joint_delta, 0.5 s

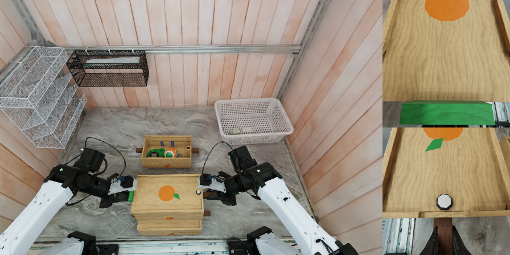R joints 22 60 51 -62 -40 -61, 150 -131 175, -1 69 -72, 100 -1 -2, 16. L joints -15 60 52 -67 43 69, 152 145 172, -1 -70 -71, -100 1 2, 16. Camera -119 -62 882, 63 -1 -77, -2 -100 0

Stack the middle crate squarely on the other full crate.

R534436446531508545484 L478437457511491466484
